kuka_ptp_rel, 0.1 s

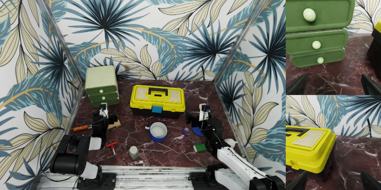R joints 8 55 16 27 -3 2, 332 -253 181, 96 18 -23, 17 -98 -4, 89. L joints -4 86 17 55 -3 0, 381 281 118, 96 -4 -28, -4 -100 0, 89. Camera -102 68 904, 61 -2 -79, -1 -100 1

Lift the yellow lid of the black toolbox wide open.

R: PTP_REL {A1 1.27, A2 1.43, A3 -1.26, A4 2.51, A5 -1.27, A6 -0.69}
L: PTP_REL {A1 -1.06, A2 -0.71, A3 0.03, A4 -0.68, A5 1.79, A6 0.50}
